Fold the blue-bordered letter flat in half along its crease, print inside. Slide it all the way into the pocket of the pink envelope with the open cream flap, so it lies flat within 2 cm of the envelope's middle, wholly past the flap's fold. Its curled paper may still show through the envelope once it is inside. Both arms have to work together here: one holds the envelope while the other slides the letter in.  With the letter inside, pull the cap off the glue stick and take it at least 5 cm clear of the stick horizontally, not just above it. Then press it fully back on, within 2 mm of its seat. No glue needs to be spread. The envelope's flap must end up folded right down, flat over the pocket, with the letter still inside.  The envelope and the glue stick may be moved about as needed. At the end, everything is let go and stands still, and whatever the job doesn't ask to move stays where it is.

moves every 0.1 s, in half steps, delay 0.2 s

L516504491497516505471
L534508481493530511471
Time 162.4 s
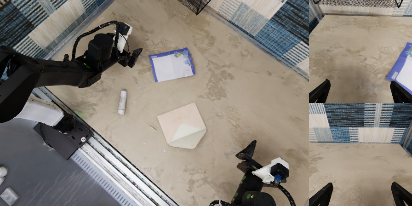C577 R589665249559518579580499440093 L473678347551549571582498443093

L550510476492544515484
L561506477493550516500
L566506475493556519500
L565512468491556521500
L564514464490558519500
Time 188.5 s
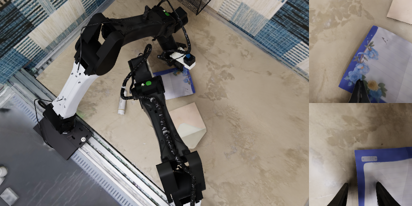C577 R494692309511592537595479522045 L523693327547573451430498429000

R503510495 L496512498
R503510495 L496512498
R503510495 L497512500
R503510495 L497512500
R503510495 L496512501
R502510493 L496512501
R502510493 L494512502
R509504495 L494512502
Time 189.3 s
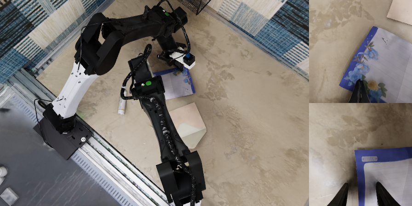C577 R494692309511592537595479522045 L523693327548573451430498429000

R517500496 L494512502
R524498498 L496512501
R531500500 L496512501
R540500500 L496512501
R547500502 L494512502
R544490499498502488500 L494512502
R540482498499502477500 L494512502
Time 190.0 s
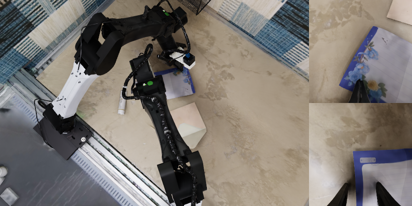C577 R496692310510592538595480523045 L523693327548573451430498429000

R535474494501502467500 L496512501
R535464494503504458500 L496512501
R536456496507504449500 L494512502502500506500
R535450501511506446500 L494512502502500506500
R539438506511506448482 L494512502502500506500
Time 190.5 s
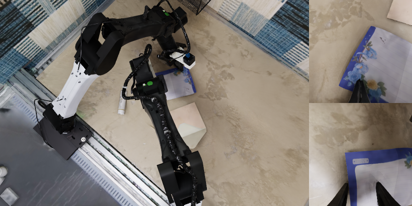C577 R498692309522590539591467524045 L523693327548572451430498429000

R543428511512506453482 L494512502502500506500
R546434514511506464490 L491512502501500507500
R551442514511508472500 L491512502501500507500
R547454512509510479500 L490512501501500507500
R533460511508508488500 L492512499501500507500
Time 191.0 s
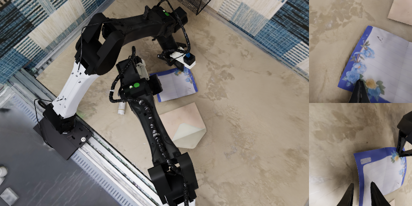C577 R500687309539582542582448525027 L524693328549572451430499429000

R518464509506506492500 L492512499501500507500
R511466507506504495500 L492510499501500507500
R508472506 L492510499501500507500
R504484502 L492510499502500506500
R503490500 L492510499502500506500
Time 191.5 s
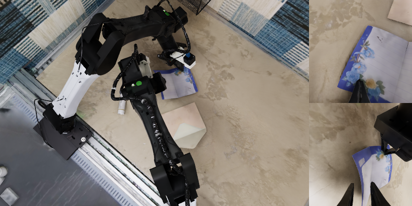C577 R504684310545578543579443521027 L524693328548572450430498429000

R501492502 L492512499502500506500
R501494502 L490510501502500506500
R498496501 L490510501502500506500
R498494501 L490510501502500506500
R498494501 L492510499502500506500
R498496501 L492510499501500507500
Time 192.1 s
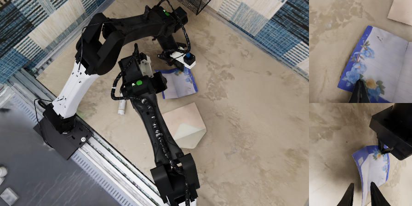C577 R504683310546578543579442521027 L524693328548572450430498429000

R498496501 L492510499502500506500
R498496501 L490510501502500506500
R498496501 L490510501502500506500
R498496501 L492510499501500507500
R498496501 L492510499502500506500
R498496501 L492510499501500507500
R498496501 L492510499501500507500
R498496501 L490510501502498506500
R498496501 L490510501502500506500
R498496501 L490510501502500506500
R498496501 L492510499502500506500
R498496501 L492510499502500506500
R498496501 L492510499502498506500
R507486502500496506500 L490510501502498506500
R517476501501492510500 L490510501502498506500
R526468499500490513500 L490510501502498506500
R528464499499488514500 L492510499502500506500
R513478502499488511500 L492510499502500506500
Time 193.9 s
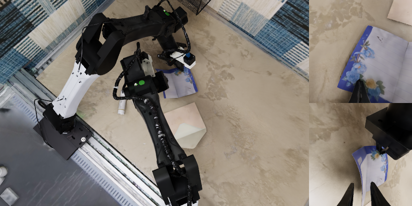C577 R507680310543579544581445521027 L524693328548572450430498429000

R498498501497490505500 L492510499502498506500
R489516496494490502500 L490510501502498506500
R488522495493492501500 L490510501502498506500
R488522495493492501500 L490510501502498506500
R489520493493494501500 L492512499501500507500
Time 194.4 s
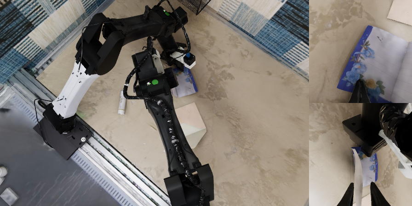C577 R511675311539580546583448521027 L524693328548572450430498429000

R490520495494496500500 L492512499501500507500
R493518495 L492510499502498506500
R493516495 L490510501502498506500
R495514497 L490512501502498506500
R496512498 L490510501502498506500
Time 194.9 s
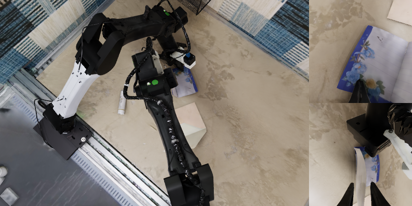C577 R510676311538581546582448523027 L524693328548572450430498429000

R499510498 L492510499502500506500
R502512499 L492512499502500506500
R502510499 L492510499502498506500
R502510499 L490510501502498506500
R502510499 L492510499502498506500
R502506499 L490512501502498506500
L492512499502498506500
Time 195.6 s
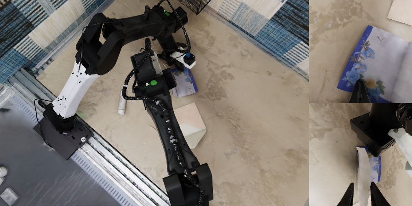C577 R509677311537581545582448524027 L524693328548572450430498429000

L490512501502498506500
L492512499502500506500
R500500500500500503473 L484482506502500506500
R500500500498500507473 L476454512502498506500
R498500501498500510491 L472426516501500507500
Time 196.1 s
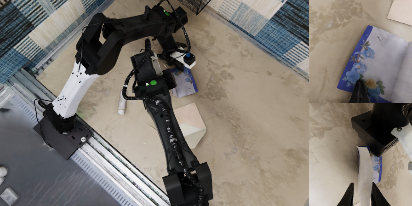C577 R509677311538581545582448524010 L524693328548572450429498429000

R508492503 L473426512501498507500
R511492504499504508500 L462418530499494498500
R511492504499504511500 L455414536497492490500
R511492504499504514500 L448402547495490485500
R511492504498504513500 L443400551497490481500
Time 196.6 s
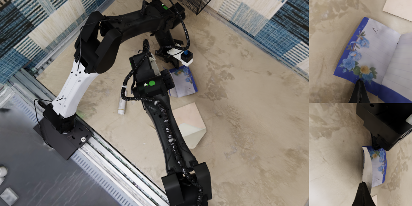C577 R507678310534583544583451527000 L516692331542576451431492428000

R508492503499504511500 L444400548497492479500
R508492503499504511500 L447398543499494474500
R507492502499504508500 L447402540498496473500
R507492502499504508500 L447404540498496473500
R507494502501504507500 L449406538497496471500
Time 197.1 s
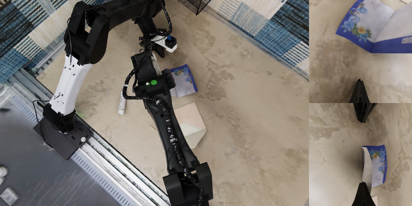C577 R507678310532584544584453527000 L502691342544576452436489424000

R510492505497504515500 L451410541498496470500
R514492507495506522500 L453416543498496470500
R515490508493508529500 L453426540495494473500
R516492510493510535500 L476436521493496477500
R512496508490510540500 L497440503493498480500
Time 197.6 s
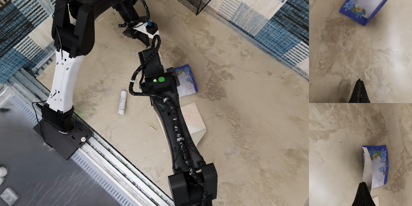C577 R511676312524588541591464523000 L486687354550573454438493422000

R510500505489514543500 L516438491494498481500
R510502505489516546500 L526436491497498481500
R507504502489518546500 L528436492497498481500
R503504503492518546500 L526438494499496480500
R500506503495520546500 L525442495499496483500
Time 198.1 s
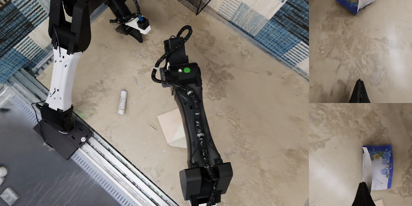C577 R516675315503593536599492512000 L482687355551571452438492422000

R497508503495522546500 L519450497500496484500
R494510502498524547500 L513456500501498489500
R495512504502524546500 L510464502503498492500
R493510504506526544500 L505480503503498495500
R487510506508526546500 L501494502
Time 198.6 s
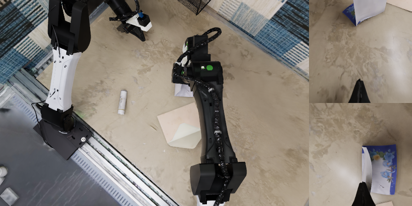C577 R521675315484593534598520493001 L485680354557567452439495421000

R484512506511528543500 L500506500
R481516506514528544500 L497512500
R480516504517530541500 L497512500
R480518507515530540500 L497512500
R477520507518530537500 L498512501
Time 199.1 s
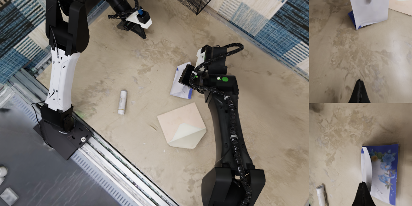C577 R523677314467583544584547475000 L485678354558566453439497421000

R478522505520532536500 L498510501
R479524500520534533500 L500508503
R479526500519534531500 L498508501
R479490503517530523500 L498506501
R479454503512524514500 L498506501
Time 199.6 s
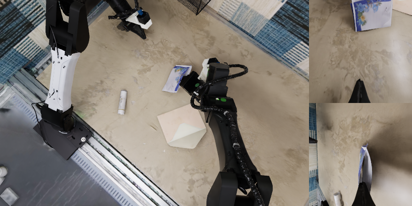C577 R522679314459568561563570465000 L485679354558566453439497421000

R479442503508518506500 L497506500
R485422492510518499500 L511500472498506501540
R494408481513518497500 L523496446498512501540
R501396473515520495500 L536488425500516500540
R500406482516514494500 L536472440505514496522
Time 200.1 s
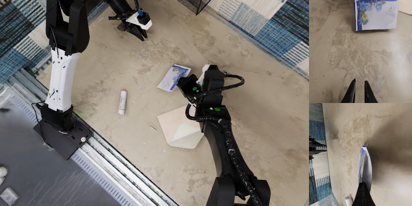C577 R520675312462565566551574457000 L486681351556565450438494422039

R506428466515518493500 L536462446508514494514
R513452447515520493500 L536464446508512494500
R518462429513524494500 L535468433503514495500
R516450454519520492500 L531472447503510495500
R520434465526522491500 L537474442503512492500
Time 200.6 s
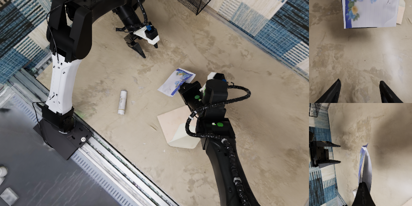C577 R521668303468564570546575452000 L492679338551565444430493429060

R522432461528522489500 L538478439502512493500
R524440442525526492500 L543478430501512492500
R519442460525522492500 L537478445502510490500
R520442462525522492500 L540482442502512490500
R522448455525524492500 L540488442501512492500
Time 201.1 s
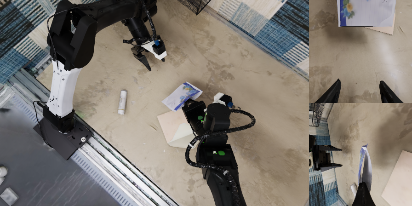C577 R526664288479563575539576448000 L499678322544565438422493438060

R526452438522526492500 L544492431501514492500
R522452455522522492500 L536490443501512492500
R522454458523524491500 L537492442499512490500
R523466449521526490500 L540496442499512490500
R527474433519528489500 L542502432499514490500
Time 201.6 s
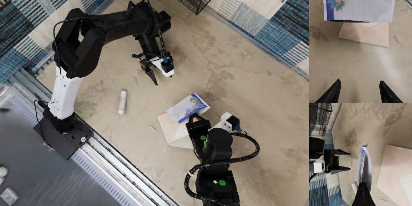C577 R529660277489558581533579447000 L506680309537564433416493447060

R527470451519526489500 L537498445499512490500
R528472450519526489500 L539500441498514491500
R529482444515528490500 L540504442498514491500
R530488427515532490500 L542512432496516493500
R529486444513528491500 L537512442495512494500
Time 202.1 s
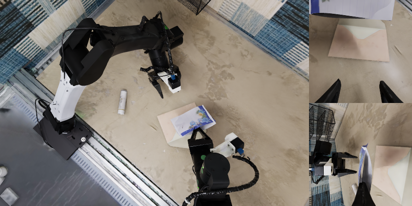C577 R532659263501554584527581448000 L512682297531564430411495456060

R532494439512530490500 L525512465495506497500
R535504433509534489500 L513510491495500497500
R535510423509534489500 L508506503496496498500
R533504443508530491500 L507506505496496498500
R529518470505524490500 L505506503496498498500
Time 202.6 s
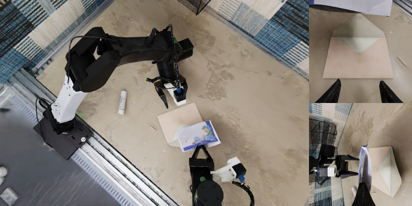C577 R534659250514548586520584450000 L516683289528563428407497462060

R521530490502518490500 L505506503
R514540498501512489500 L503506503
R510522505508510491500 L503504503
R509500511515508493500 L504498505
R507490515518506493500 L504496502
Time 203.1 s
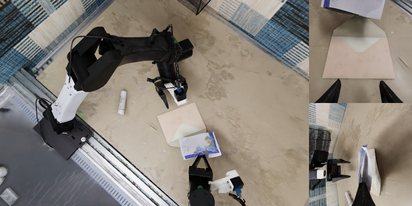C577 R537668246522552582518581444000 L516684289528562427408496461060

R508488512518506493500 L503498500
R508492512515506493500
R506492510515506493500
R506490510515506493500
R506486508515506493500
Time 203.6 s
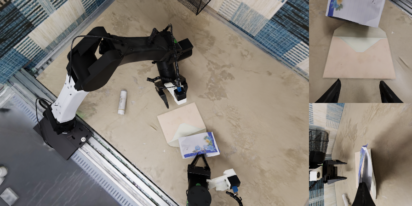C577 R537671247522551583517582445000 L517684289529562427408496461060

R508480506515506493500
R508476506515504493500
R508478506512504492500
R507480505512504492500
R508480503512504492500
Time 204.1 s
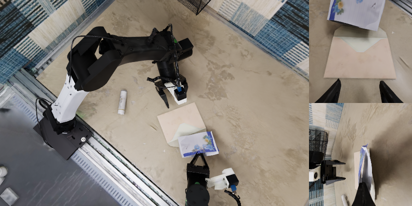C577 R536672247522551583517582446000 L517684290529562427408497461060

R507484502509504492500
R505486503508502494500
R503490503503502495500
R501496502
hold
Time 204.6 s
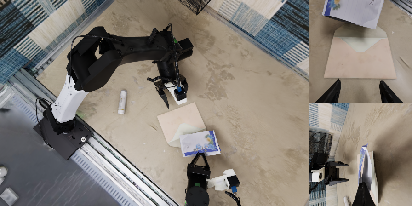C577 R537669248526545585518584450000 L517684290529562427408497461060

hold
hold
hold
R496532501500500503500 L507524484
R493562501498500504500 L514548467
R494564500 L513552466
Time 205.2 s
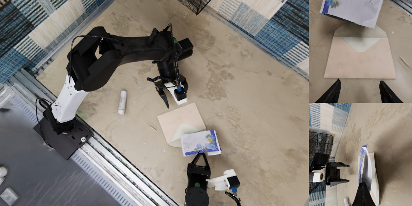C577 R538669248526544586519585450000 L517684290529562427408498461060

R495540504505502506500 L504548471497500505500
R495508512514502507500 L501536486
R497516505510502505500 L496528495
R498520501505502503500 L493528495
R496518495 L490530495497496505500
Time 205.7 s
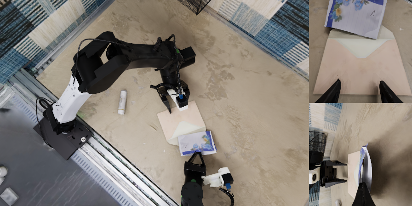C577 R537680248526546585518584448000 L520691286529562427407499462060

R495516491497500503500 L489534496497496505500
R492516488 L489534496497498505500
R491516487494498502500 L487532498500498506500
R484516487493500504500 L487532498501500507500
R480514486494502505500 L486532499504500507500
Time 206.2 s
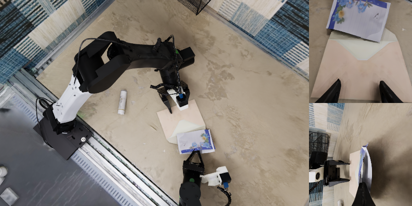C577 R535680249526544586518585451000 L520692286531559426408499461060

R476514487494502505500 L486532499504500507500
R477514488494504505500 L486532499504500507500
R479512494492504506500 L486532499504500507500
R477510498492504506500 L487532498506502508500
R481510508491502508500 L486532499508502509500
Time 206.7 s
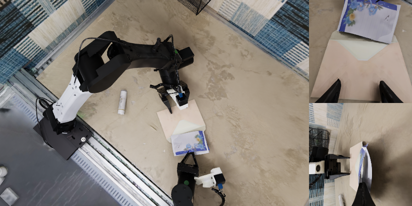C577 R530681247524545586516586451000 L520692286532558425408499460060

R480510517492498509500 L486532499508502509500
R485510526493488511500 L486532499508502509500
R490512532493480511500 L486532499508504509500
R493510535492472509500 L486532499509504508500
R492508533492468506500 L486534499511504509500
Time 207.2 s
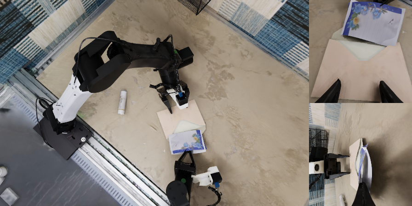C577 R529681249523546586513586450000 L520691286533557425409499459060

R489506530494470502500 L486534499511504509500
R485506523496476501500 L486534499511504509500
R486506520496476501500 L486534499511504509500
R488506520496476501500 L486534499511504509500
R490506525494474502500 L486534499511504509500
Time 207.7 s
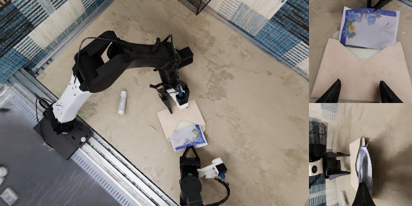C577 R531682253512548587515586451000 L520691286533557424409498459060

R490506525494474502500 L486534499511504509500
R488506520494478502500 L486534499511504509500
R488508513495484504500 L486534499511504509500
R487508509495488504500 L486534499511504509500
R485508507497490503500 L486534499511504509500
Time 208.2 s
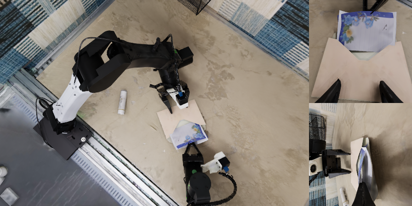C577 R531682256504549587519585452000 L521691286533556424409498459060

R487508506496490501500 L486534499511504509500
R487506506496490501500 L486534499511504509500
R488506505494490502500 L486534499511504509500
R488506505494490502500 L486534499511504509500
R487508503496492501500 L486534499511506509500
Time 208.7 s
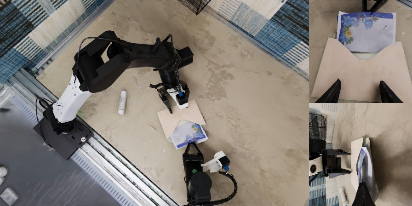C577 R531682257504548587519586452000 L521691286533556424409498459060

R489508499497494503500 L485534497511506509500
R490508498497496503500 L487534498511506509500
R492508497497496503500 L487534498512506508500
R490508495497496503500 L486534499511506509500
R490508495497496503500 L485534497511506509500
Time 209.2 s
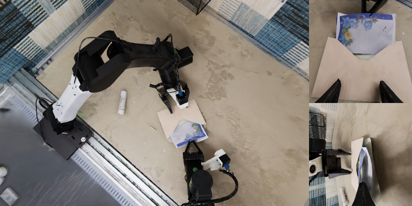C577 R531682257503549587520585452000 L521691286534556424409498458060

R490506495497496503500 L486534499511506509500
R492506497497496503500 L486534499511506509500
R492506497 L486534499511506509500
R493506495 L486534499512506508500
R493506495 L487534498511506509500
R493506495 L486534499511506509500
R493506495496496501509 L484522503511506509500
R493506495 L484510509511508509500
R493506495 L483500514512508508500
R500502497 L483490520511508509500
R506502498 L484500519509506508500
R510502497500506497500 L488508513508504506500
R509500508500508497500 L488516510505502506500
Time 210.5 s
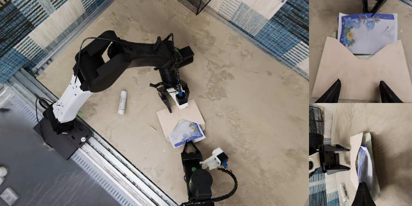C577 R529683257498550587520585451001 L520691287530559425408498462060

R507500518499510496500 L488524510505502506500
R507502520495510494500 L488524510505502506500
R508506519488510492500 L489524509505502506500
R513510515484510490500 L489524509508502506500
R515514508481510490500 L488524510509502508500
